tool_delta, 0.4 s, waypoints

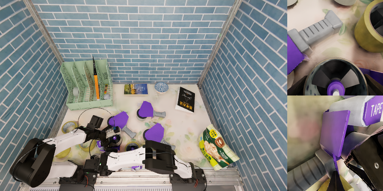R -164 827 240, -3 79 61, -4 -61 79, 0. L -174 840 329, 63 77 13, 23 -3 -97, 90. Camera 880, 1 77 64, 100 -1 0

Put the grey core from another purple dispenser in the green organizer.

R491476515509495497500 L505496499502500500480
